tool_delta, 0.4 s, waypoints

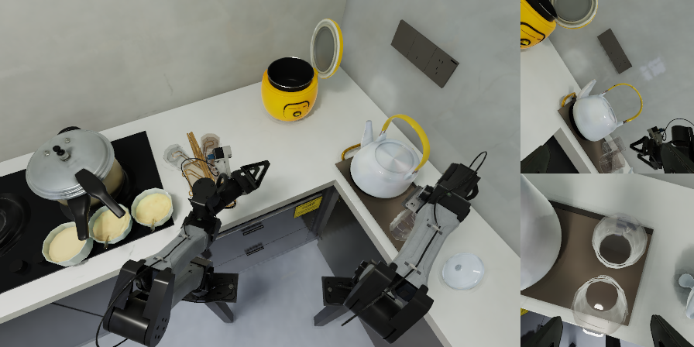R 451 736 345, 38 87 33, 66 0 -75, 73. L -8 668 452, 76 -7 65, 29 -86 -43, 92. Camera 900, -1 84 54, 100 1 0

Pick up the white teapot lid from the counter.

R526566514460468533477 L500500500500500500501
